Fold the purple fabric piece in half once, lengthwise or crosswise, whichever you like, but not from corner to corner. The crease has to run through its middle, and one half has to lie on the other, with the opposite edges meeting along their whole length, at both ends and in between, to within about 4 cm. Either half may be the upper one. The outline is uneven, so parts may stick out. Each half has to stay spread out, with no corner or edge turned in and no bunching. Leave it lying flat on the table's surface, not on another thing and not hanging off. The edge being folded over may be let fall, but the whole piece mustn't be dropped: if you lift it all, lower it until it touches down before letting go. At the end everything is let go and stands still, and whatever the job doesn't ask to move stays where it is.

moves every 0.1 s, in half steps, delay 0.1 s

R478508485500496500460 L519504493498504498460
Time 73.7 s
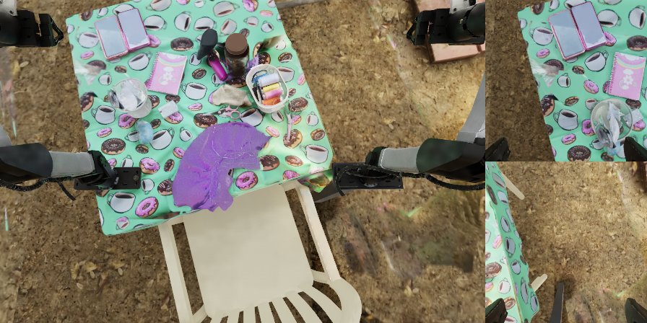C576 R608643361500588548600500499094 L384642361501587550600499500093

R456518470498492500460 L538508487496508497460
R436524455500488500464 L555512479493512495460
R432518450502488498483 L560510472493512495460
R434518451504490499491 L559508470493510493460
R458512468 L540506473495506495475
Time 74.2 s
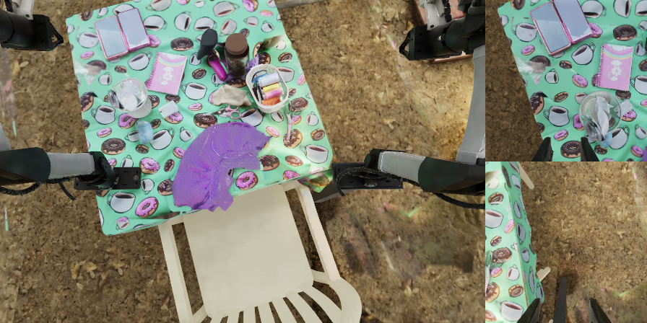C576 R597648354495589546600501510038 L392645359507589546600497491016

R460516470502498498500 L540508475495504495493
R456518468502498498500 L546512474495506495500
R441524458502492498500 L556514471493510493500
R460514468 L539508477495506493500
R464512471504502501500 L539508477495504493500
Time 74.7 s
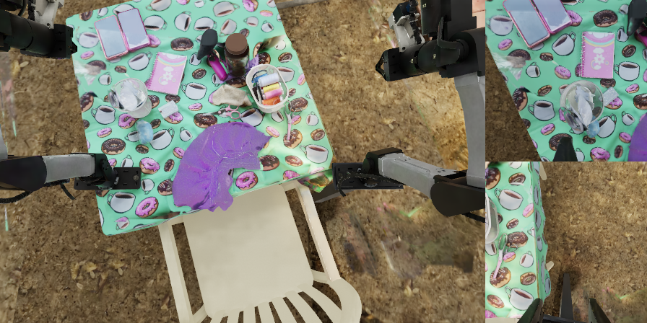C576 R584653345491589544598500521038 L402647355513590541598494483000

R458516470502502498500 L546512476495506493500
R443524460500496498500 L556516471493512493500
R464516471 L539510479495506495500
R470516472504504501500 L539508481495506493500
R464518471504502499500 L543512478493508493500
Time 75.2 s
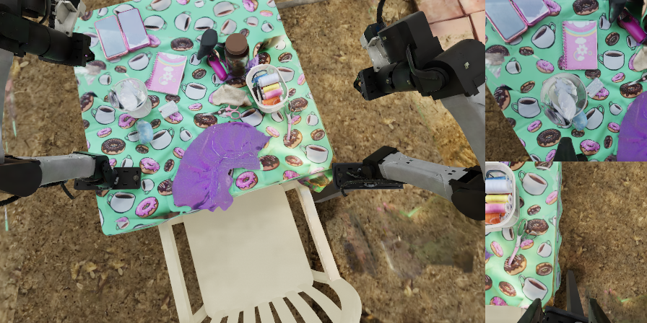C576 R573657338487590542595499530038 L411650352518592536597491476000

R445524458504496499500 L554518473493510493500
R463516475 L541512479495508493500
R465516479504504501500 L543510482495506491500
R459518478504504501500 L547510484495508489500
R442526466502496498500 L559516480493512489500
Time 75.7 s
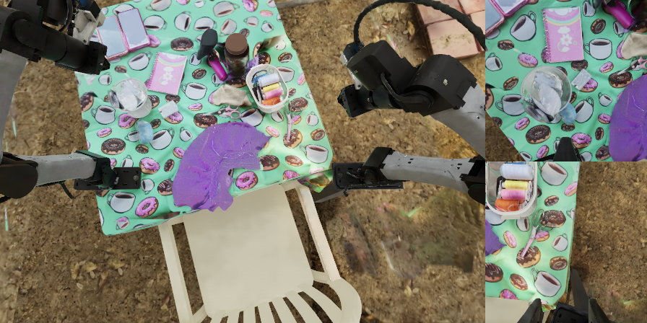C576 R564661331485590541593499536038 L419654348521593530595488470000

R459520476 L548510486495510489500
R460520480504502501500 L548512488495510489500
R455520476504498501500 L552516487496510487500
R440524465504492501500 L563524482492514487500
R455520478 L550516489493510489500
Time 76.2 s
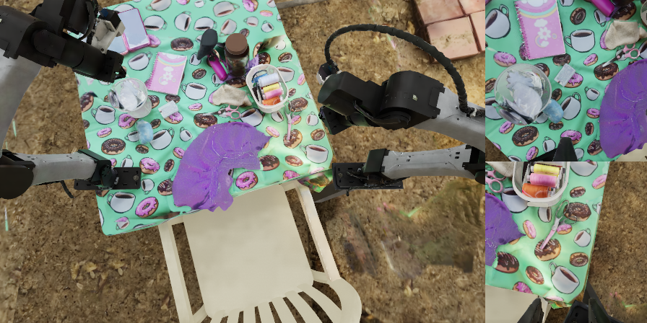C576 R551667322482591538589499546038 L429658343527594523591483462000

R454520480504498501500 L550514491493510489500
R451520475506494501500 L554520489491512489500
R438526465504488499500 L563528482490516486500
R455522478504494499500 L550522489491512489500
R452520479504494501500 L550522489492512487500
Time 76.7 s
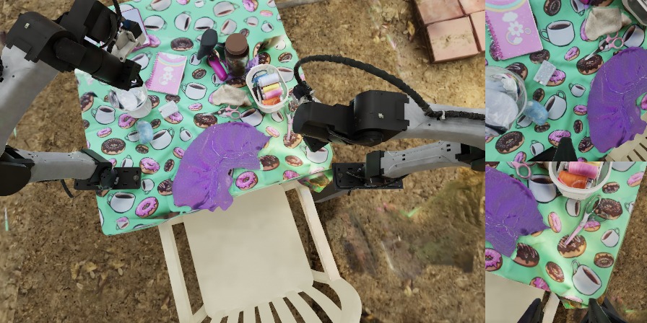C576 R540672314479591535584498554038 L437662340532594515586478455000

R447520474504492501500 L554522489492514487500
R436526463504486501500 L563530482488518486500
R449520475504490501500 L552522487489514488500
R447514474503490505500 L550522489491514489500
R441514472503488505500 L550524487492514487500
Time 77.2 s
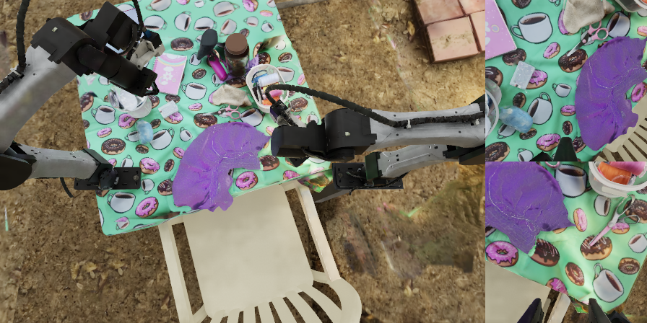C576 R529678307478592533578497562038 L445668338537593506581472448000

R429520462502482502500 L557532482488518486500
R441510472501486504500 L546526486489514488500
R438508469501484506500 L548524488490516486500
R434508463499480506500 L548524486492518487500
R422516453500476502500 L553532481490522486500
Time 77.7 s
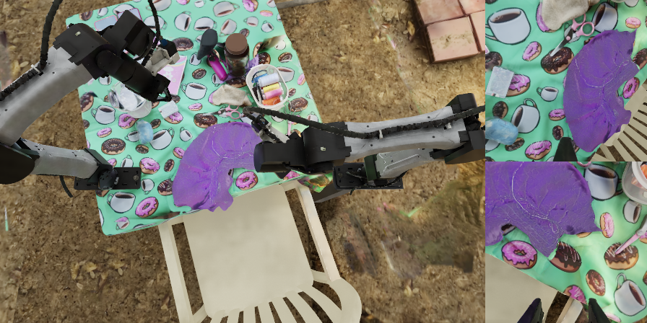C576 R521683302476592531573496568038 L452673335540592499576466445000

R438514463500480502500 L545526484491518489500
R440514463498480502500 L542526486492518487500
R437514459498476502500 L544528486490520486500
R424520451496472501500 L549536483488524484500
R439516459498476502500 L541528483489520488500
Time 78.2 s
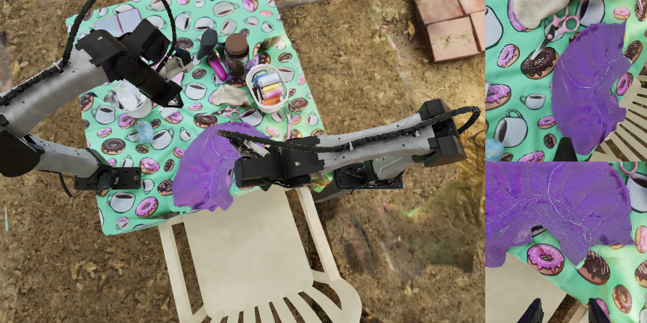C576 R507689294472592527563496577038 L459680333543589489569459440000

R441518460498474502500 L539528483492520487500
R437516457498472502500 L541526483492522485500
R423522447496468501500 L543536482488524484500
R439518457496474499500 L534530485490520486500
R441520458496472499500 L535532483490522486500
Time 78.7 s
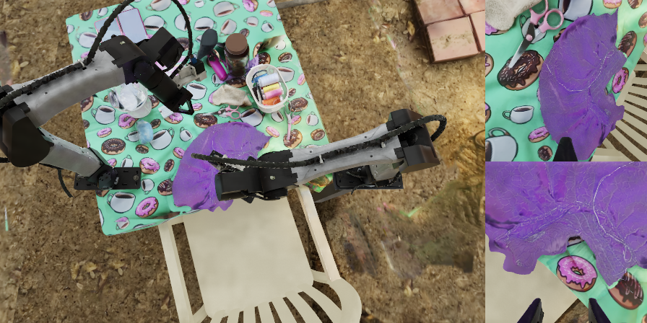C576 R496695286470593521550497586038 L465687331545587479561453436000

R440520455496468499500 L537532481490524484500
R430524448496464499500 L539540479488526484500
R431532444496460499500 L537548479486524486500
R438530449496460499500 L535546481488522486500
R446524456496464499500 L533540482490520484500
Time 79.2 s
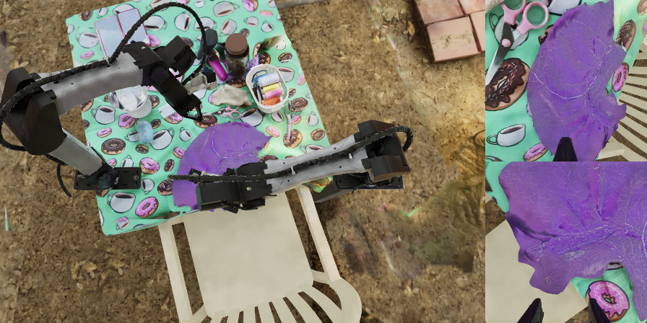C576 R484701278468594513534499594038 L470696329545584469552447433000

R455516463496470499500 L529530482492516487500
R462512468498478500500 L525524483494512487500
R470512472498486500500 L520518487495510489500
R475512474498490500500 L516516486495508491500
R479512477498492500500 L516514488495506493500
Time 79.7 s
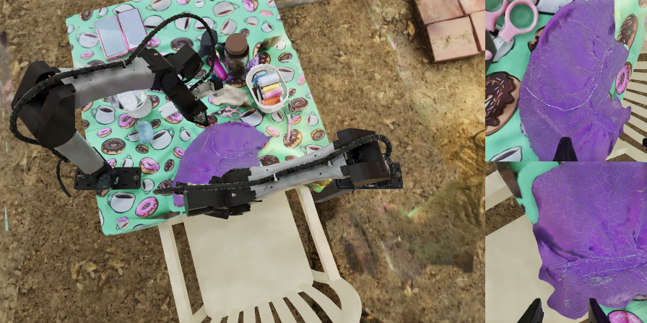C576 R476704274467594507521500598038 L473702328546581464546444431000

R481510479 L514514486495506493500
R478510481 L512514486495504495500
R478510481 L510514487495504495500
R480510481 L510514487495504495500
R486508484 L508510487492502497500
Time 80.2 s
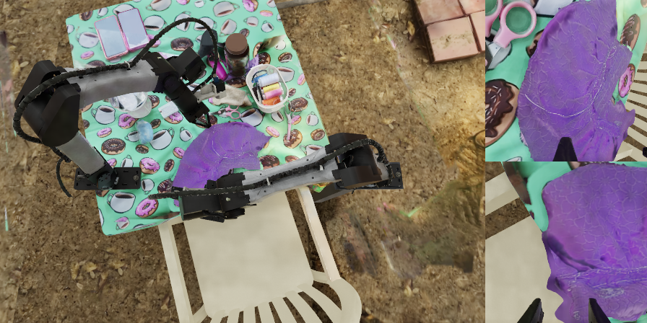C576 R474706272467594506520500598038 L474705328547581465544444430000

R492504487 L508506487492502497500
R493502489 L508504487492502497500
R495502491 L506502489492502497500
R493502491 L506502487492502497500
R493502491 L506502487492502497500
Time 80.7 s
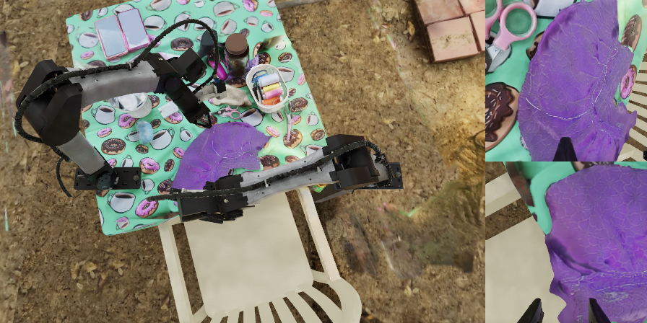C576 R473707271467594506519500598038 L475705328547581465544444430000

R495502491 L504502488494502497500
R501504494 L503502492
R502502498 L501500496
hold
hold
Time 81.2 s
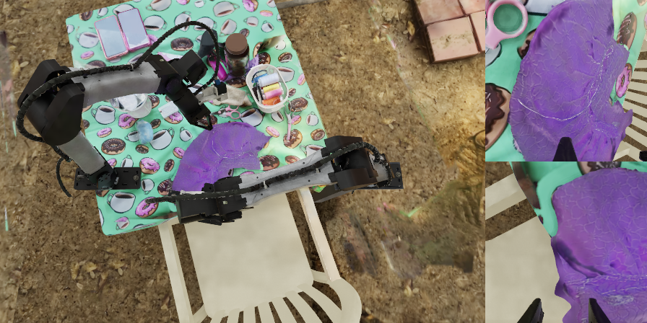C576 R472707270466594505518501598038 L475706326548579462542441431000

hold
hold
R498514498 L504516499
R497530495 L508530497500502502500
R493540493 L511540495
R491540493 L512540500500504500500
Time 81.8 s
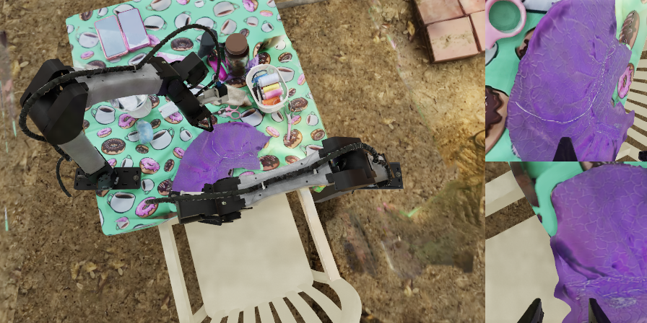C576 R472709269467594505518500598038 L476708325547579461542441431000

R493534493 L512530502
R497530495 L509518505
R500528498 L508510503
R504532499 L504508503
R506528499 L504508503
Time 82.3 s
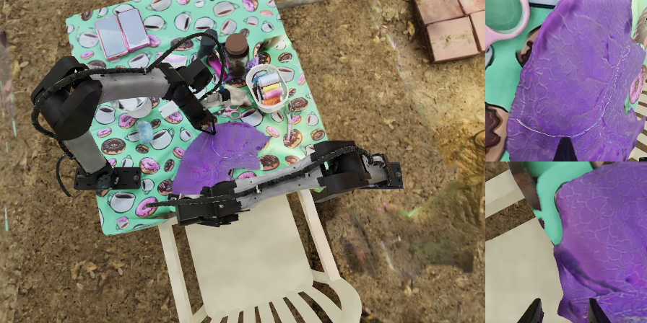C576 R470714268466594505517501598038 L477714325546579460542441431000

R506528501 L502508502
R504528501 L502510502
R504524501 L500506500
R506524501 L500506500
R508520501 L500504500
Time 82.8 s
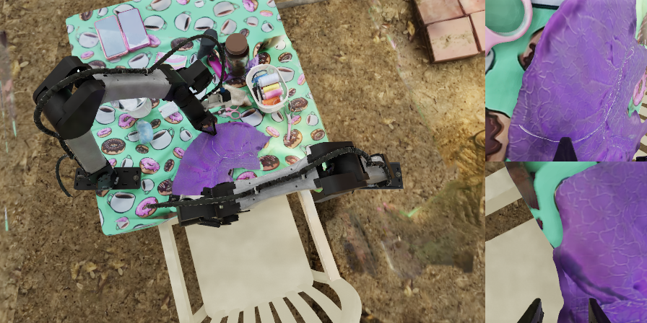C576 R470716268466594505517501598038 L477715325547579460541441431000

R508518501500502498463
R508516501500502498463
R506516501500502498485
R506514501500502498492
R506514501500502500492
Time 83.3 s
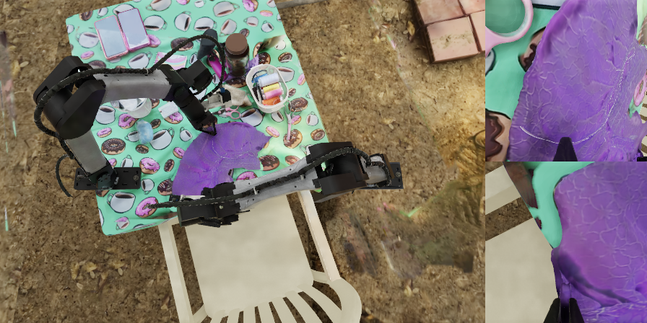C576 R470717268466594505517501598009 L478715325547579461541441431000

R506512501500500500492
R506508501
hold
hold
hold
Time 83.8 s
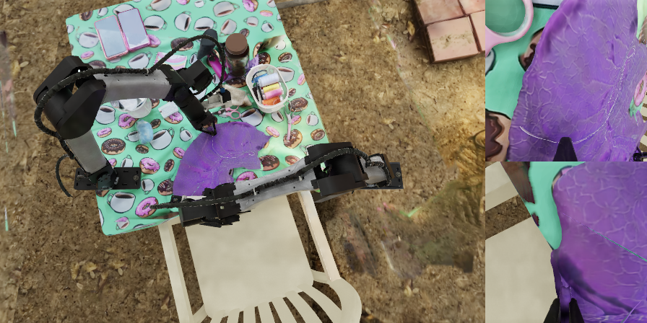C576 R471719268466594505517501598009 L478716325547579461541441431000

R502496500
R502496500
R502496502
R502496500
R502496502
R502496500
R502496500
R502496502
R502496500
R502496500
R500496500
R500496500
R500496500
R500496500
R500496500
R500496500
R500496500
R498494500
R498496500
R498496500
R498496500
R488480488505502509492 L500506500
R477466475508502517492 L500512500
R474438470512508532492 L500520500
R467412473514512544492 L502522502
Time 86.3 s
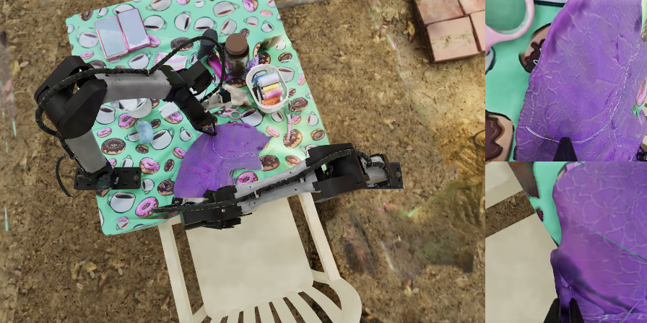C576 R472718266466594507517499599009 L477717325546579460541441431000

R476394499511520552492 L502522502
R483390524506524555492 L503518505
R484414530502524547493 L503514506
R489422539496524544493 L503514506
R492428545490524543493 L501514506
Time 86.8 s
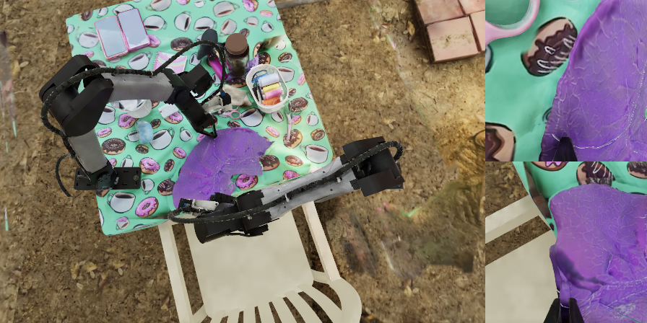C576 R474702266446583514525499597008 L478720324547578459541440431000

R498438544491522537493 L499514506
R501432553482522542493 L497512506
R502430559476524545493 L497512506
R497446548481518538493 L495512505
R496448544474516539493 L495512505
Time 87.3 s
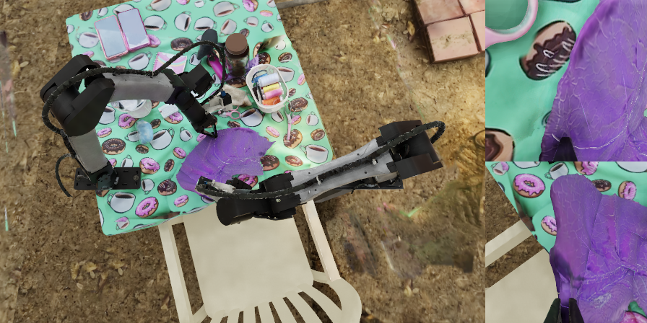C576 R480695273436575515534510593008 L478720325548578459540439431000

R496452542468514542493 L495512505
R512462558462516543493 L495510503
R513456564459516547493 L495510503
R512458560457514549493 L495510503
R512464560457512549493 L495510503
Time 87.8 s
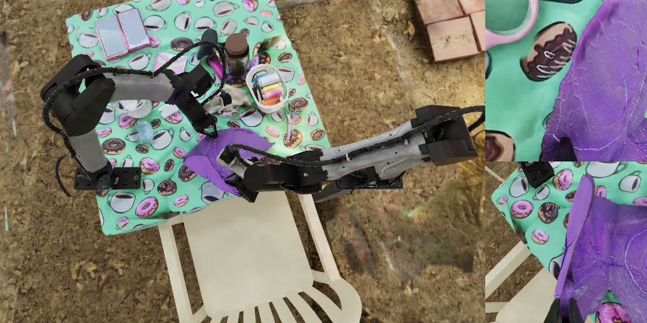C576 R489691286424565509541536584008 L478720325548578459540439431000

R512474562457512547493 L495510503
R513480564457512545493 L495510503
R502478547469510536493 L495510503
R502484545473508535493 L489492507
R506490547473508533493 L483474510
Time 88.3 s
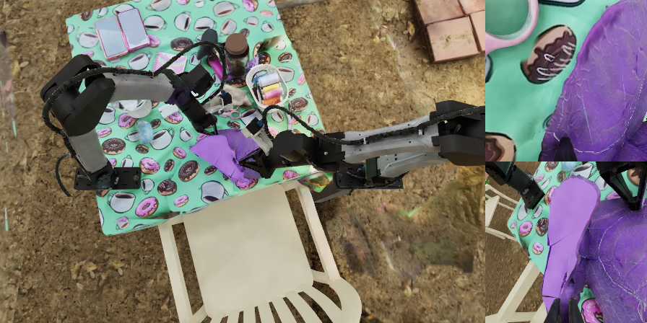C576 R497693298416554503541561568008 L478720325549578460539439431000

R513496554476510531493 L480464511501500506500
R511502552478508529493 L471440518
R504502541482504530493 L462418527
R503508535484500526493 L461404533
R499502524489498523493 L472410526
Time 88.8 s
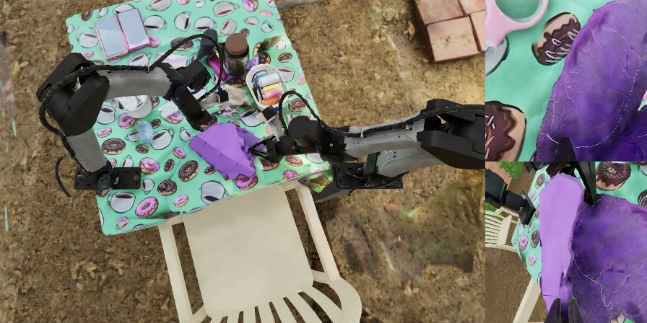C576 R504699308412547504541574553008 L475717326545579458541440431000

R492494515493496521493 L477418517
R488492511497496520493 L476430511
R490498511498498518493 L478432511
R492500511498498514493 L482432514
R492496511500498514493 L486436512
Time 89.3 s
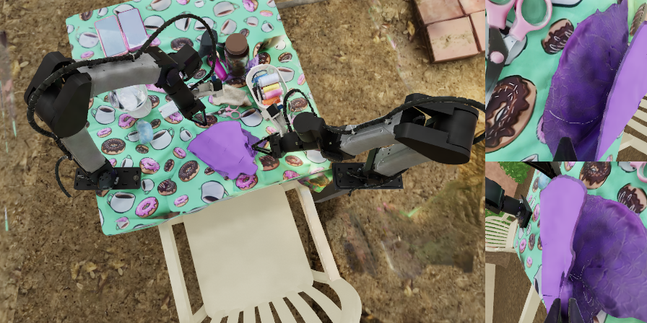C576 R507705312410543502539580546008 L471707331545579459541440431000

R490492511500498514493 L489440509505498497500
R493494509500498512493 L489444509505498497500
R493498507501498510493 L489444509505498495500
R493498507501498510493 L490442513505498495500
R493500507501498508493 L492444513505498495500
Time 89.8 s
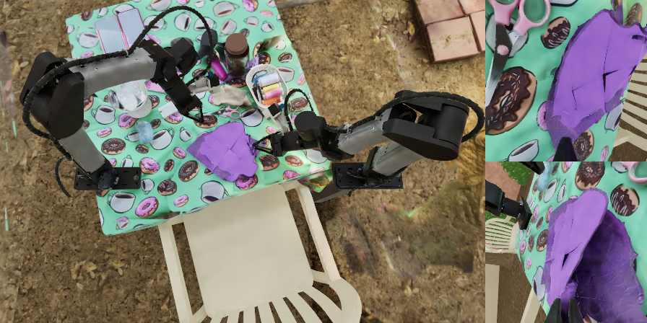C576 R507707313409541502538581545008 L469704331544579458541440431000

R493496507501498508493 L495450509505500495500
R491492505503498508493 L497454506505500495500
R491492505503498508493 L497458504505498495500
R493492505503498508493 L499458506505498495500
R493494505503498506493 L499458508505498495500
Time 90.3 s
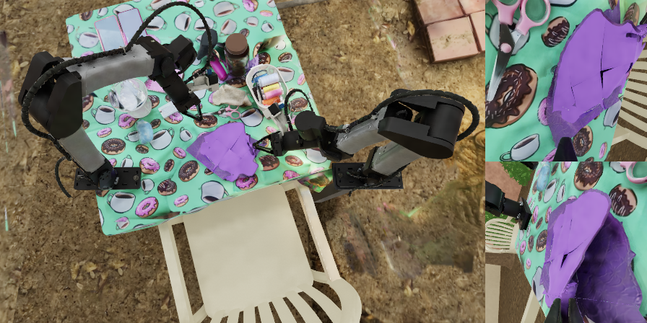C576 R507707314409541501537582544008 L468702332544579458541440431000

R493494505501498506493 L499460506505498495500
R494494503503498506493 L499464506505498495500
R494492503503500506493 L500478502
R494490501 L500492500
R496492501
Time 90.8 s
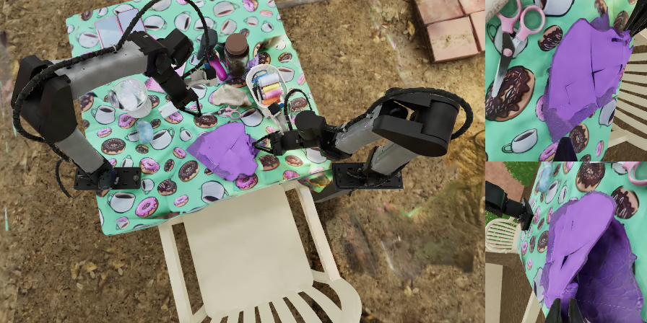C576 R506707314408539501535582545008 L468696333547579461540441430000

hold
hold
hold
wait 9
R500502500500500500521
R500502500500500500521
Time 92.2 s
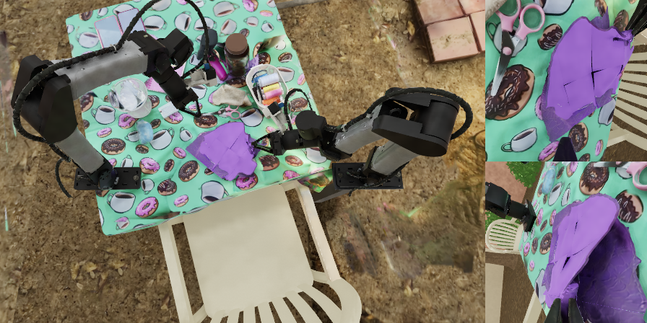C576 R506706314407538501534582545010 L468697333546579460540441430000

R500500500500500500516
hold
hold
hold
R516488500500500500505
